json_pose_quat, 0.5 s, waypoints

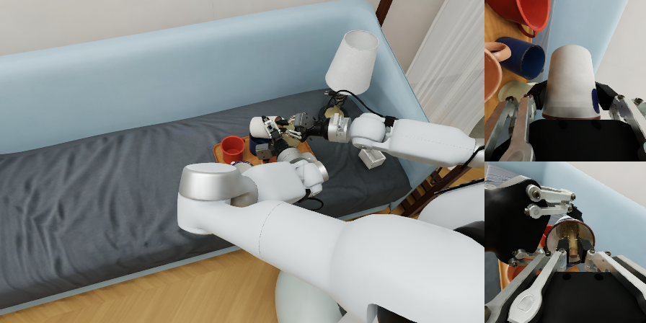R 592 108 211, 61 71 -35, 79 -48 39, 18. L 613 127 195, 95 0 -31, 30 23 93, 75. Camera 12 406 974, 52 -17 -84, -31 -95 0
{"right": {"position": [0.592, 0.108, 0.211], "rotation": [0.125, -0.656, -0.495, -0.557], "gripper": 0.018}, "left": {"position": [0.613, 0.127, 0.195], "rotation": [0.462, 0.499, 0.635, 0.365], "gripper": 0.075}}

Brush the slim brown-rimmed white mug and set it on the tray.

{"right": {"position": [0.593, 0.106, 0.208], "rotation": [0.469, -0.819, 0.087, -0.319], "gripper": 0.000}, "left": {"position": [0.611, 0.125, 0.193], "rotation": [0.463, 0.501, 0.635, 0.362], "gripper": 0.034}}
